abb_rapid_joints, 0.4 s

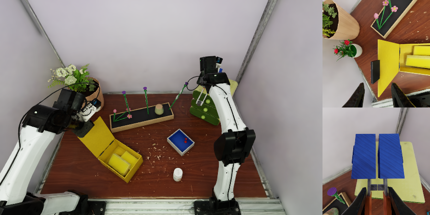R joints 7 113 124 -52 25 26, 529 -310 308, 69 -32 -64, -48 -87 -8, 33. L joints -17 74 95 -83 -15 23, 269 266 304, 48 11 -87, -50 -78 -38, 43. Camera -113 -69 877, 64 2 -77, 0 -100 -2
T_ROB_R: MoveAbsJ [6.9,112.9,124.3,-51.8,24.8,26.0], vmax, fine, tool0;
T_ROB_R: g_MoveTo 32.6;
T_ROB_L: MoveAbsJ [-16.5,74.3,94.7,-83.1,-14.8,22.8], vmax, fine, tool0;
T_ROB_L: g_MoveTo 42.5;

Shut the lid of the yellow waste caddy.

T_ROB_R: MoveAbsJ [3.9,119.5,128.8,-47.4,31.1,21.6], vmax, fine, tool0;
T_ROB_R: g_MoveTo 0.0;
T_ROB_L: g_MoveTo 43.3;
